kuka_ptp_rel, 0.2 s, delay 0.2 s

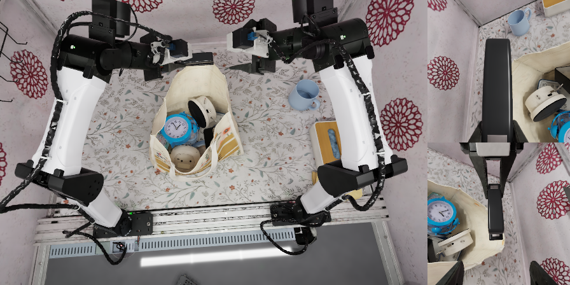R joints 14 101 125 -69 -44 -68, 366 -86 409, 33 80 -51, 87 -5 49, 62. L joints -21 108 125 -64 33 67, 393 53 361, 34 -71 -61, -87 -1 -48, 25. Camera -9 -17 845, 33 -1 -94, -7 -100 -1

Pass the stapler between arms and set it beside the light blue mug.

R: PTP_REL {A1 0.03, A2 0.08, A3 0.09, A4 -0.16, A5 -0.04, A6 0.05}
R: GRIP(62.2)
L: PTP_REL {A1 -0.02, A2 -0.11, A3 -0.13, A4 -0.03, A5 -0.05, A6 0.06}
L: GRIP(0.0)
